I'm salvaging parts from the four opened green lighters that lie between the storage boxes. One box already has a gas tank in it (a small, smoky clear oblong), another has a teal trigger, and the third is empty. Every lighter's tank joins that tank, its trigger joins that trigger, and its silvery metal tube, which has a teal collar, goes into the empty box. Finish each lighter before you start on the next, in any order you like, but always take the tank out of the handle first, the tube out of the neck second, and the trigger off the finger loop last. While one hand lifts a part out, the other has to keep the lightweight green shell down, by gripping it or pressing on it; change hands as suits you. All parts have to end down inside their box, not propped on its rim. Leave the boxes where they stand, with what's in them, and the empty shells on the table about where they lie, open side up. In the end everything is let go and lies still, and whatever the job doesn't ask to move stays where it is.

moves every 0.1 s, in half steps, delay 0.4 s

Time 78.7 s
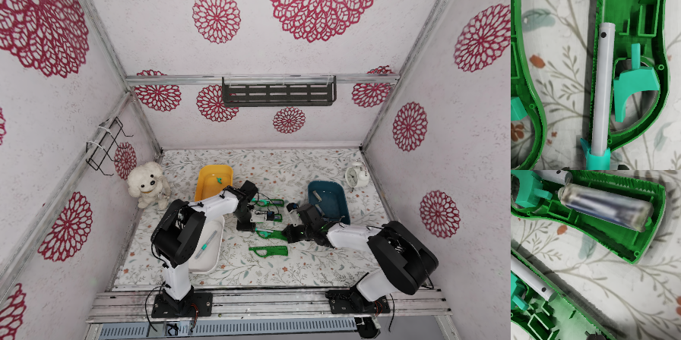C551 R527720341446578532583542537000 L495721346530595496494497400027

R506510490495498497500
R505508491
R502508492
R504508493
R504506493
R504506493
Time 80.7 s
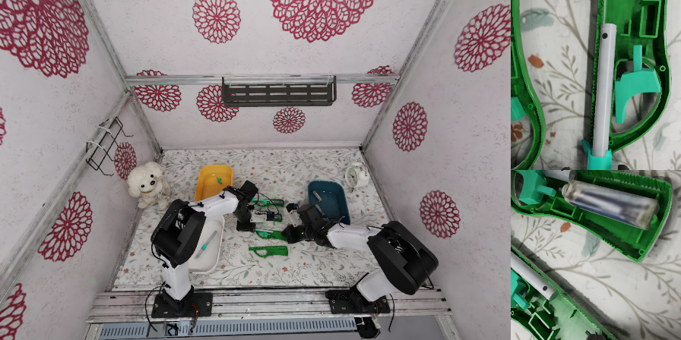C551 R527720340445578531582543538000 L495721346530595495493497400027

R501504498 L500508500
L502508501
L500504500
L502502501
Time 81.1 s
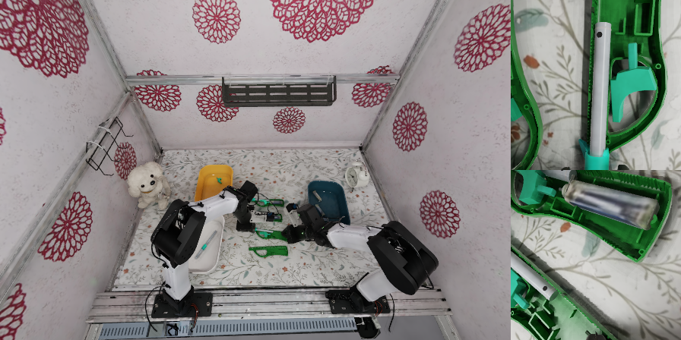C551 R527720340445578531582543538000 L495721346530595495492497400027

L502500501
L502498501
L503498502
R501504498 L504496505
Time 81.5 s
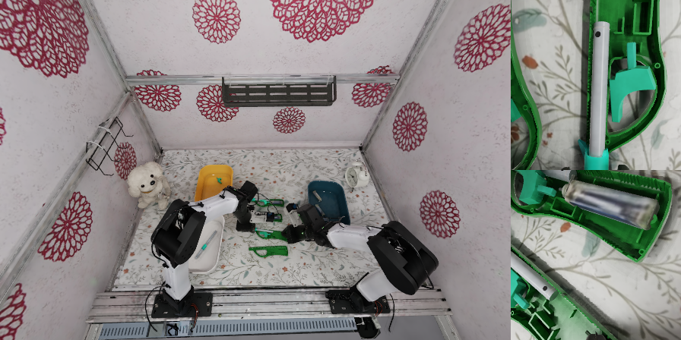C551 R527720340445578531582543538000 L495721345530595494491497400027

L504496505
L504496505
L506496506
L506496506
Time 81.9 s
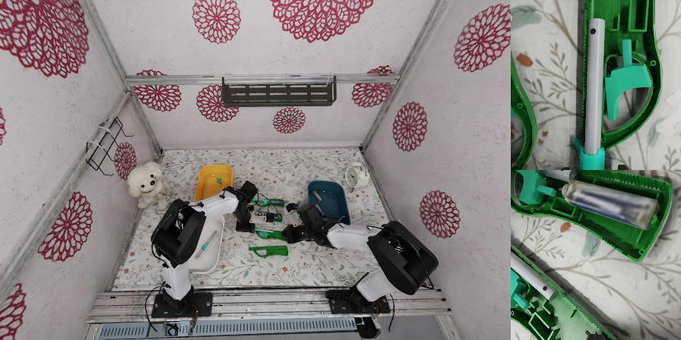C551 R527720340445578531582543538000 L494721345529595494491496400027

L506496506
L504500505
hold
hold
R501504498
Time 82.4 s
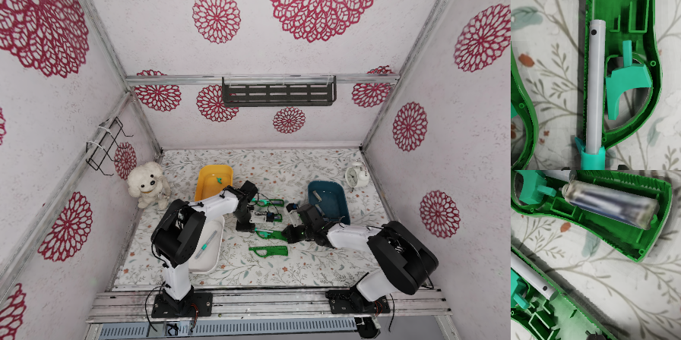C551 R527720340445578531582543538000 L495721345529595494491497400027

hold
hold
L500498500501500498473
L500498500500500500473
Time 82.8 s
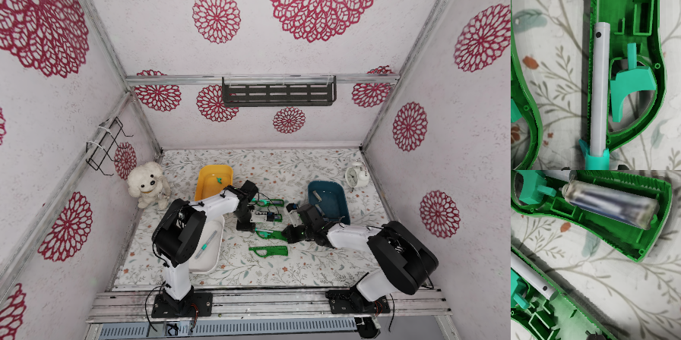C551 R527720340445578531582543538000 L495721346529595494491496400027

L500498500500500500489
R502504501 L500500500500500500490
R502504501 L500500500500500500490
L499496502
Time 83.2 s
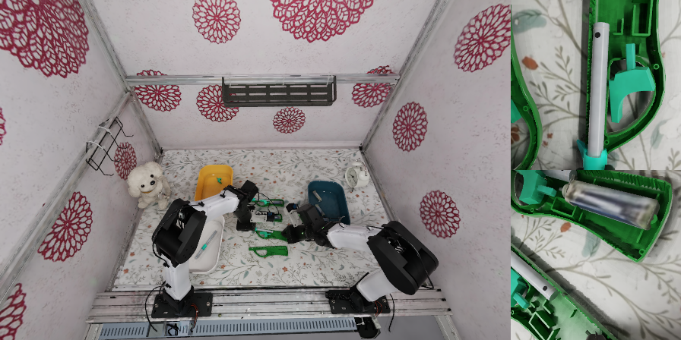C551 R527720340445578531582543538000 L495721346529595494491496400011

L499494502
L497488505
L496482507
L496472507
L496464507
L497452505
L495442504
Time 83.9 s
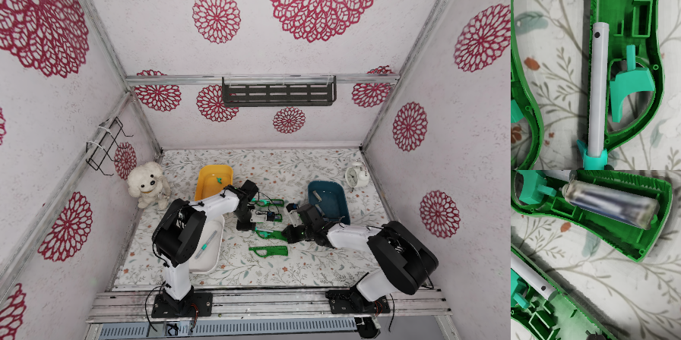C551 R527720340445578531582543538000 L495720346529595494490496401011

L492454502
L490470497
L487482495
L489484498
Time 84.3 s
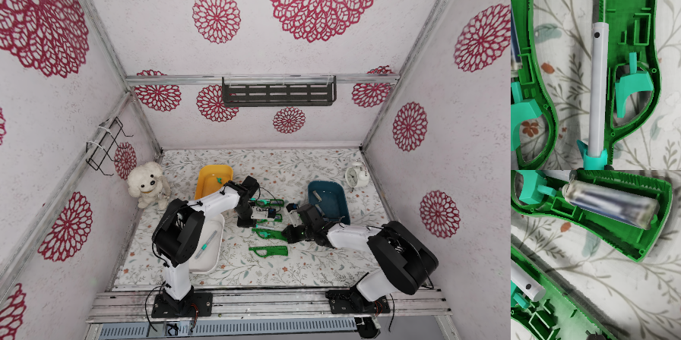C551 R527720340445578531582543538000 L496714348529595494490497401011

L493484500
L494482503
L494484503
L495488504
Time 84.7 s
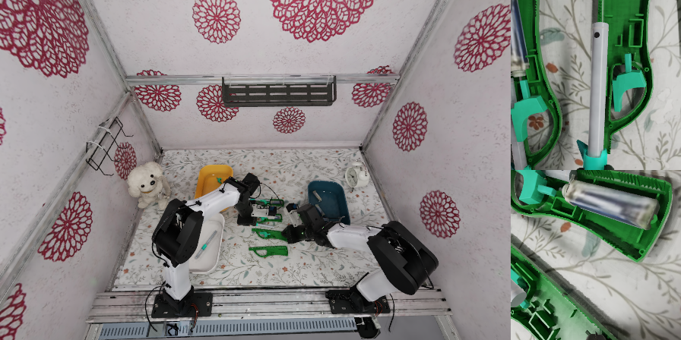C551 R527720340445578531582543538000 L496713347528596492490495401011

L497496501
hold
hold
hold
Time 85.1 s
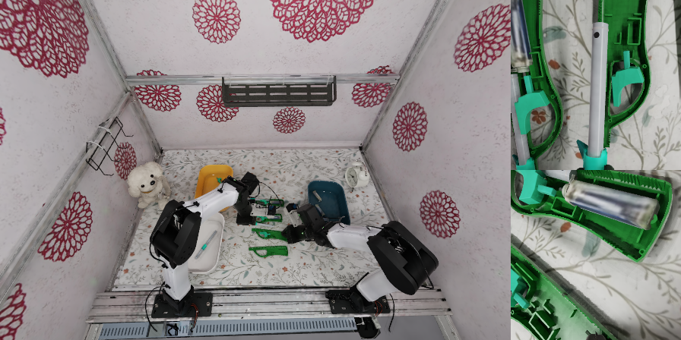C551 R527720340445578531582543538000 L495711347529595494490496401011

hold
L477486491500490500490
L454468484499480502490
L432454478499466502490
L425448477498456503490
L425460474494450506490
L425472474492448509490
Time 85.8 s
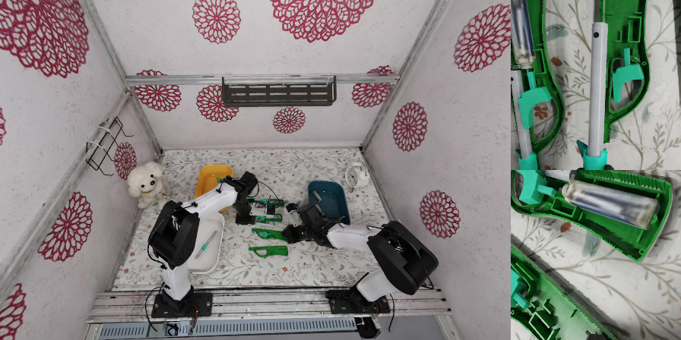C551 R527720340445578531582543538000 L493709346530595495492497400011

L422484475490446513490
L421488477490444513490
L421492477493442512490
L419494476493442512490
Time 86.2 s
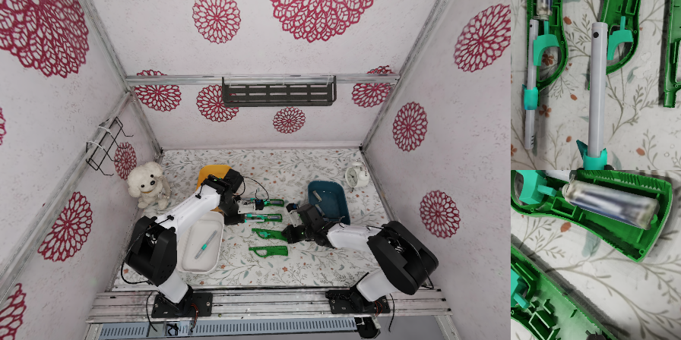C551 R527720340445578531582543538000 L482699343532595502513497401011

L418500478493442512490
L419504480493444512490
L417514479493444512490
L418518478493444512490
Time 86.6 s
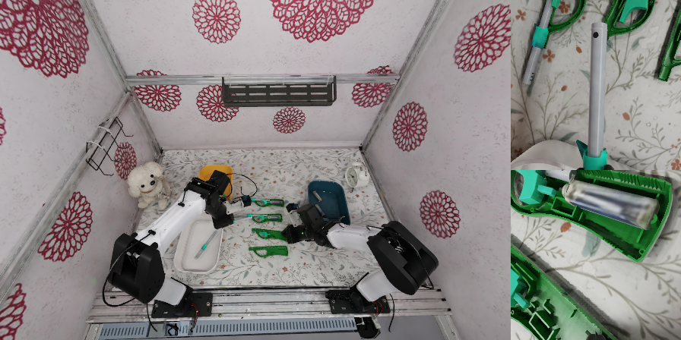C551 R527720340445578531582543538000 L471695339529596507539495408011

L418528478493444512490
L419536480493444512490
L428556484494444510490
L439570490496444511490
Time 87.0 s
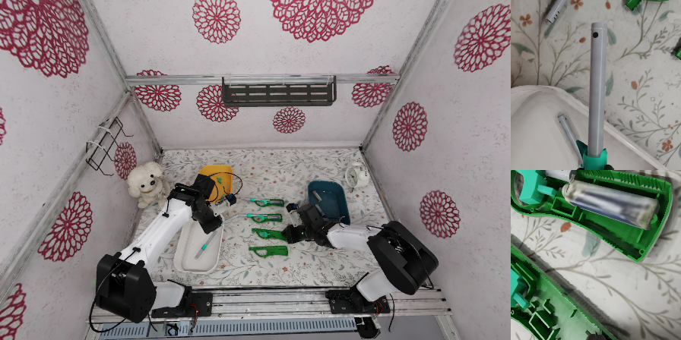C551 R527720340445578531582543538000 L459694335524596512562494422011

L454582499500452512490
L462586510503456511490
L472572521507470509490
L478558526509480508490
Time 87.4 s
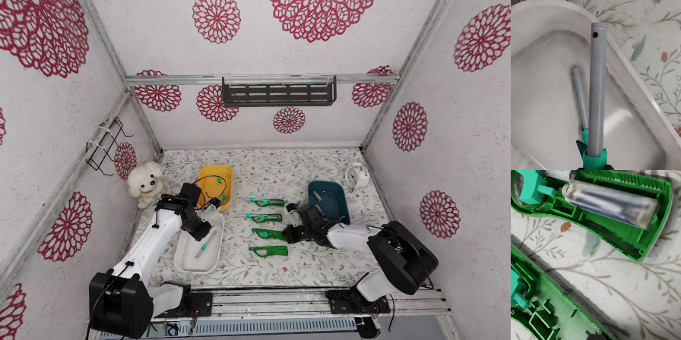C551 R527720340445578531582543538000 L449701329518598512580493441011

L486534529510488506514
L489522523508490507513
L489512519506492506511
L487510514503492506500
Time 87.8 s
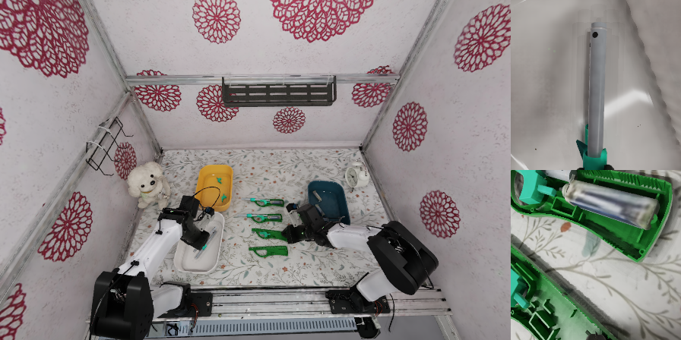C551 R527720340445578531582543538000 L445713327514598513588493453011

L488512509500494507500
L487512506500494507500
L488500505499494506500
L492484502500496504500
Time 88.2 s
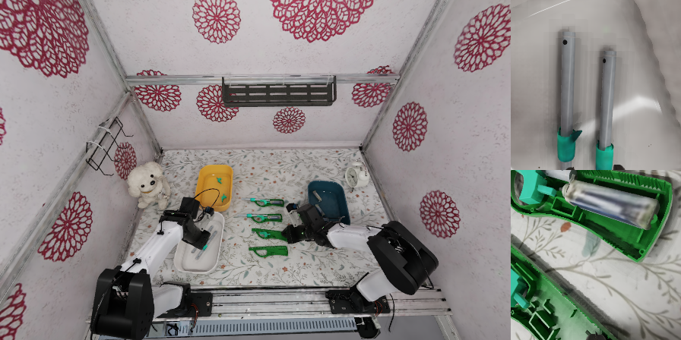C551 R527720340445578531582543538000 L446714329514598516589495454022

L510466503498496503500
L529450506499496502500
L545442506499492502500
L551446500497490501500
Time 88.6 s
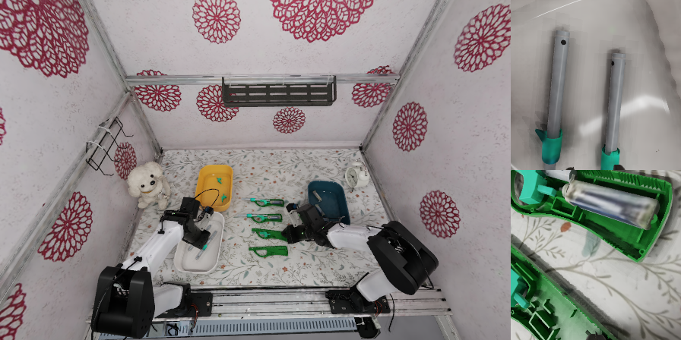C551 R527720340445578531582543538000 L444715330512598516590496456022

L550452494493486500500
L548458493490482501500
L551462495490480501500
L554464495492480502500
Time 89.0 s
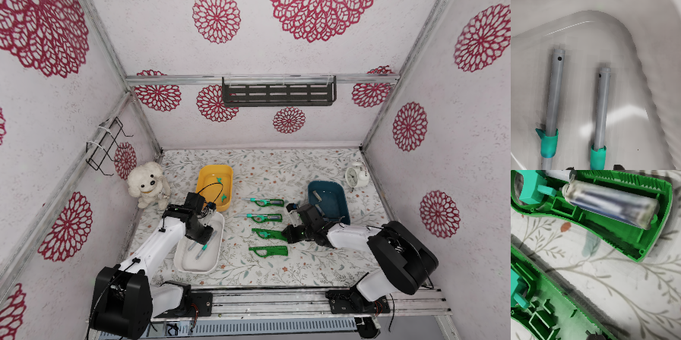C551 R527720340445578531582543538000 L450708332512598518591497458022

L556468496492480502500
L559470498494478503500
L564476498492476502500
L568478498494476503500
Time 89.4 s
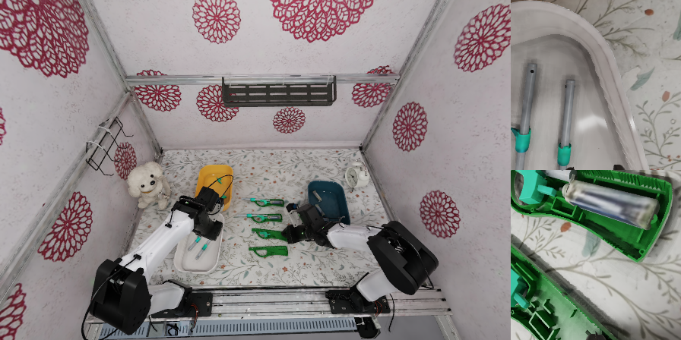C551 R527720340445578531582543538000 L460702332511598516593495463022

L573486499494474503500
L579490500495472501500
L581500501495472501500
L581508504495472501500
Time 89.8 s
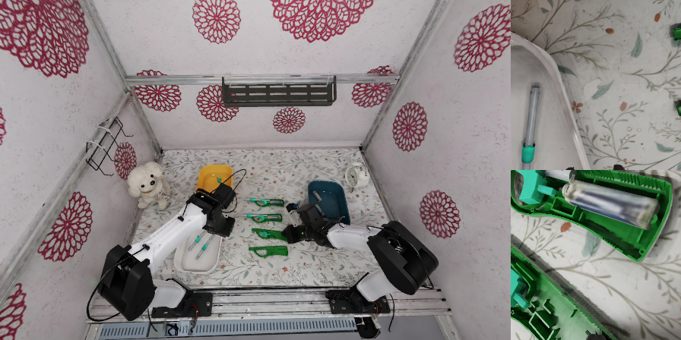C551 R527720340445578531582543538000 L471699332510599513596494471022

L565508503495476501500
L564514505496476502500
L569520505497476501500
L567522504499480502500
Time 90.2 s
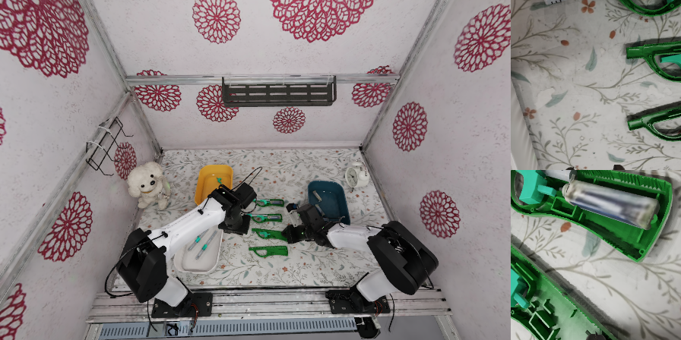C551 R527720340445578531582543538000 L485699333509599511598493482022

L562528504500482500500
L554524506500484500500
L549522508500486500500
L544518507503490499500
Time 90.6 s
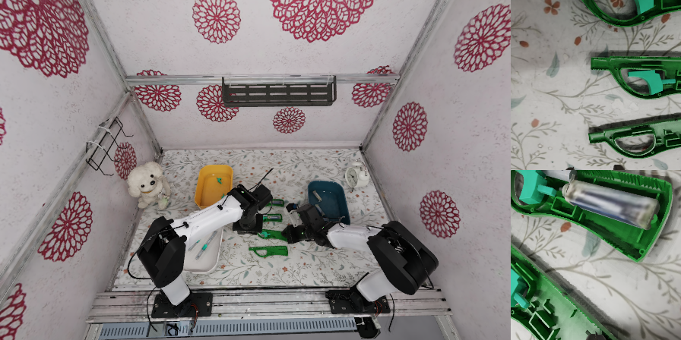C551 R527720340445578531582543538000 L495704333507599508599493492022

L535514504503494499500
L528510503
L523508504502498501500
L524508502
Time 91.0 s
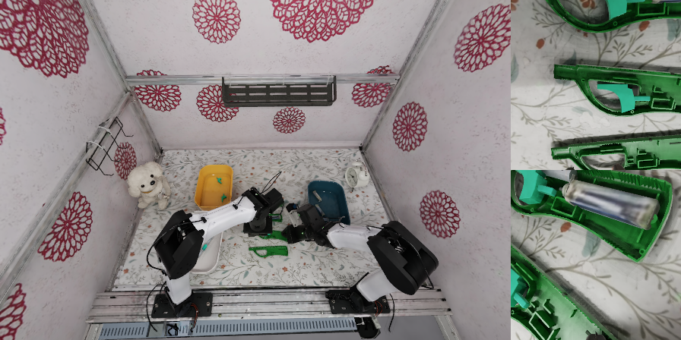C551 R527720340445578531582543538000 L502709334507599508600493499022

L522510501
L523510500502500501500
L522510501
L518506501
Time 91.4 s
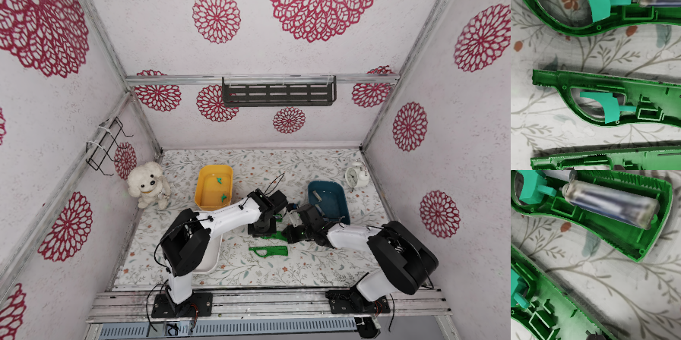C551 R527720340445578531582543538000 L505711334507599508600493502022

L513502501
L512498500
L510498499
L508498498
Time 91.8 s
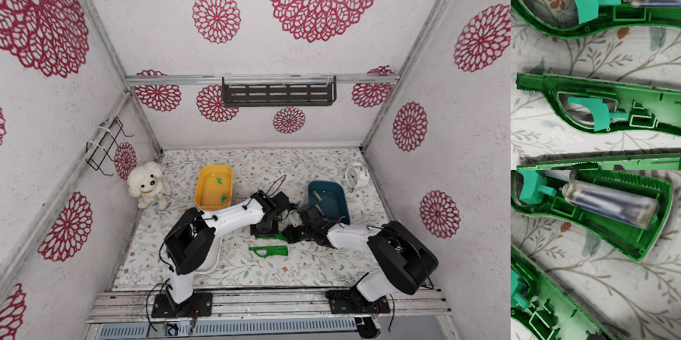C551 R527720340445578531582543538000 L507713334507599508600493503022

L508498498
L505498499
hold
hold
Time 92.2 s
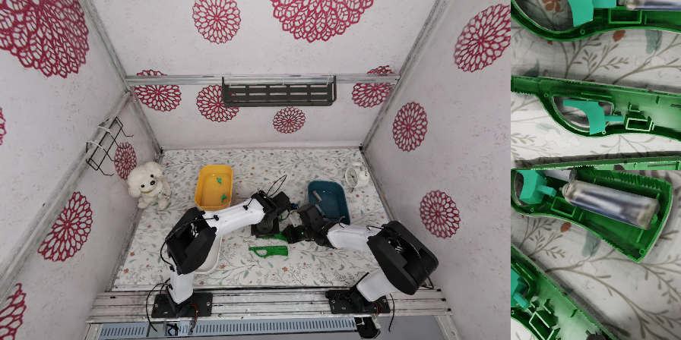C551 R527720340445578531582543538000 L508713334508599508600492503022

L496500500
L497500498
L497500498
hold
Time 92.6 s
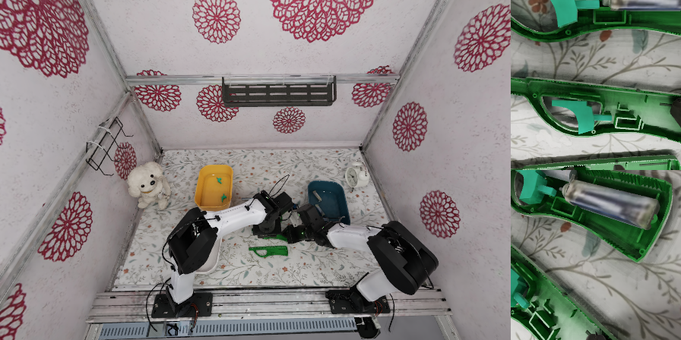C551 R527720340445578531582543538000 L509712335508599509600492502022

hold
hold
hold
L499504497499498506500
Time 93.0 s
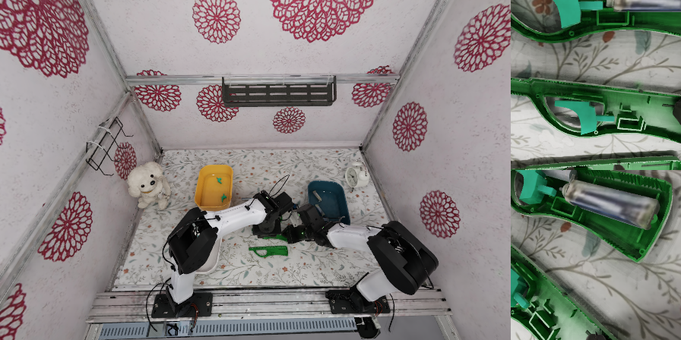C551 R527720340445578531582543538000 L509712335507599509600493502022

L498508496499496513500
L496520502500496512500
L493526508499496509500
L489524510
L491522511
